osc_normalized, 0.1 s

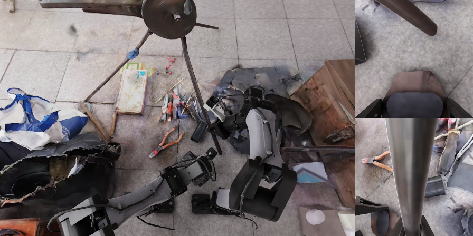R 275 -101 118, 10 57 -81, 73 -60 -33, 17. L 149 -68 29, 41 -43 -81, -74 -68 -1, 78. Camera 19 24 823, 39 1 -92, 3 -100 0

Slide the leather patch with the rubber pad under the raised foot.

[0.000, 0.000, 0.000, 0.000, 0.000, 0.000, 1.00, -0.002, -0.032, -0.015, 0.003, 0.004, -0.012, -0.42]
